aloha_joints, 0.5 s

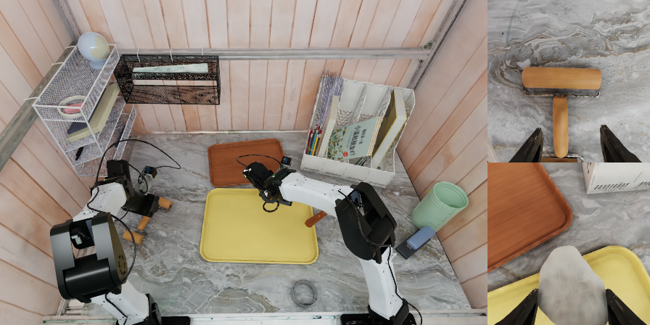R joints 41 122 91 -42 36 59, 411 -73 70, 56 -28 -78, -40 -91 4, 64. L joints 16 94 60 -37 12 32, 351 368 76, 37 -12 -92, -31 -95 -1, 56. Camera -120 62 880, 63 -1 -78, -1 -100 0
[0.275, 1.640, 1.055, -0.645, 0.212, 0.559, 0.62, 0.720, 2.131, 1.584, -0.725, 0.630, 1.033, 0.71]

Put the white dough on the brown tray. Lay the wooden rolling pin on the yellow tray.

[0.311, 1.670, 1.095, -0.688, 0.195, 0.601, 0.63, 0.721, 2.119, 1.576, -0.717, 0.632, 1.030, 0.26]
